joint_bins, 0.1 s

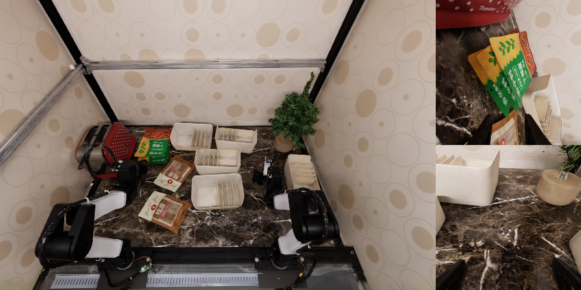R joints 4 89 23 39 6 -1, 385 -301 66, 89 -6 -45, -3 -100 6, 95. L joints -6 81 28 25 -7 -69, 388 301 106, 88 6 -47, 46 -38 80, 36. Camera -123 -58 889, 63 0 -78, 0 -100 0

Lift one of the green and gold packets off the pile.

128 128 128 128 128 128 255 131 132 136 122 135 117 87
